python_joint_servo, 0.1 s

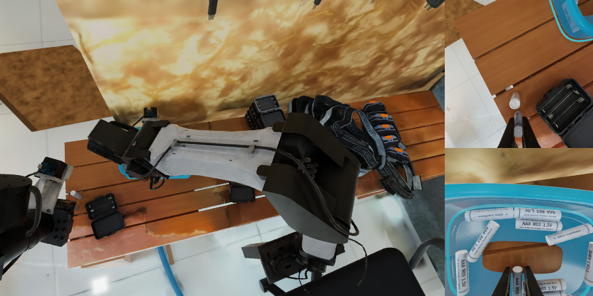R joints 49 118 80 -43 18 60, 309 -34 17, 33 -9 -94, -22 -98 2, 17. L joints -30 74 32 -18 2 2, 250 162 45, 42 -27 -86, -54 -84 0, 9. Camera 89 -30 615, 32 -26 -91, -32 -93 16
right.servo_j([0.859, 2.061, 1.393, -0.745, 0.318, 1.043])
right.gripper.move(0.017)
left.servo_j([-0.515, 1.288, 0.553, -0.313, 0.030, 0.038])
left.gripper.move(0.009)

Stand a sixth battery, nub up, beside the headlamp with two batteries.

right.servo_j([0.859, 2.062, 1.393, -0.743, 0.320, 1.043])
right.gripper.move(0.015)
left.gripper.move(0.007)
